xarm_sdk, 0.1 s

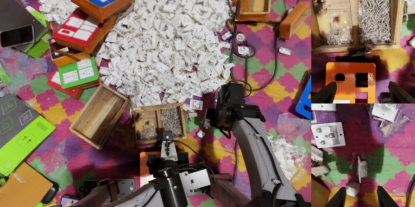R 246 -228 75, 8 -3 -100, -26 -97 0, 49. L 122 -34 121, 37 -2 -93, 2 -100 3, 82. Camera 149 7 769, 25 -1 -97, -4 -100 0
right.set_servo_cartesian([246.1, -228.0, 75.0, 179.8, -4.9, -15.1])
right.set_gripper_position(456)
left.set_servo_cartesian([122.2, -33.9, 120.5, 178.3, -21.8, 1.7])
left.set_gripper_position(760)

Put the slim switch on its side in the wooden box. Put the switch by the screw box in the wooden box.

right.set_gripper_position(448)
left.set_servo_cartesian([124.5, -27.2, 109.4, 180.4, -23.7, 1.9])
left.set_gripper_position(754)
